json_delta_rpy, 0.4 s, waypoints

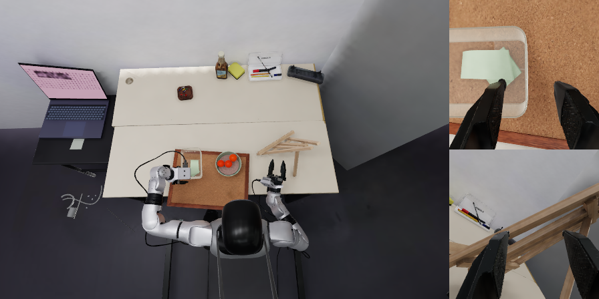R 290 -186 167, 91 -10 39, -35 -70 62, 48. L 248 235 101, 9 -49 -87, -100 -2 -9, 42. Camera 30 41 1096, 33 1 -94, -2 -100 -2

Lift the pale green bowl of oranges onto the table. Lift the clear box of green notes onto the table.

{"right": {"position": {"x": 0.4, "y": 51.2, "z": -14.7}, "rotation": {"roll": 1.4, "pitch": 16.3, "yaw": 20.7}, "grip": 0.52}, "left": {"position": {"x": 9.5, "y": 11.8, "z": -7.0}, "rotation": {"roll": 1.6, "pitch": 0.6, "yaw": 1.0}, "grip": 0.51}}
